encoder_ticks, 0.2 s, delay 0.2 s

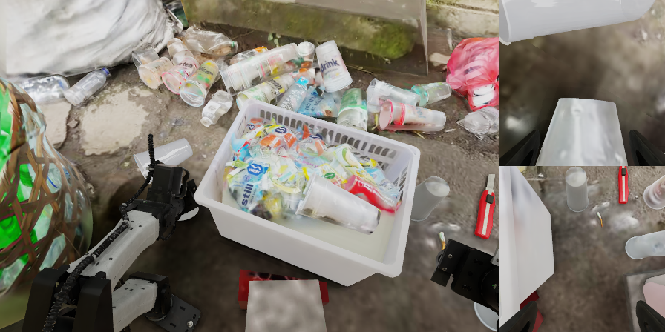R joints -13 77 98 -83 -6 -12, 277 -277 302, 47 -1 -88, 0 -100 1, 94. L joints 17 66 26 -18 -6 -35, 247 322 39, 47 25 -85, 75 -63 23, 86. Camera 20 -15 832, 44 24 -87, 46 -89 -1
1896,2925,3158,1103,1980,1911,94,2237,2797,2339,1840,1982,1650,86

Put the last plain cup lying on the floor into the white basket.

1896,2925,3158,1103,1980,1911,94,2244,2815,2341,1852,2005,1651,77
